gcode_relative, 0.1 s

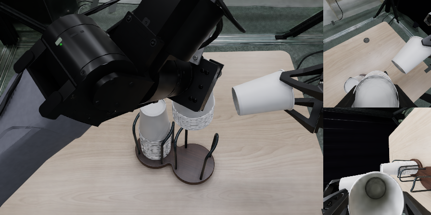R 335 -211 279, 47 86 -20, -2 -22 -98, 76. L 313 -42 357, 61 -39 -69, -54 -84 0, 50. Camera 5 -3 718, 56 3 -83, 1 -100 -3

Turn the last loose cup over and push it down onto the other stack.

T1 G91 G1 X-0.6 Y-0.8 Z-1.3 A0.8 B0.5 C-0.3 S73.9
T2 G91 G1 X0.5 Y-5.7 Z-16.3 A-0.5 B-0.4 C0.7 S46.0
